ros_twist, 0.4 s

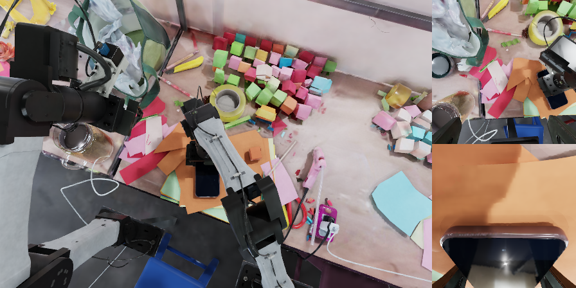R 273 73 30, -23 -8 -97, 34 -94 0, 77. L 275 266 304, 42 -3 -91, -4 -100 2, 92. Camera 144 1 768, 26 9 -96, 34 -94 0

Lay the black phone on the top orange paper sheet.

right_twist: {linear: {x: -0.001, y: 0.000, z: 0.000}, angular: {x: -0.01, y: 0.00, z: 0.00}}
right_gripper: {position: 0.092}
left_twist: {linear: {x: 0.000, y: 0.000, z: 0.000}, angular: {x: 0.00, y: 0.00, z: 0.00}}
left_gripper: {position: 0.092}
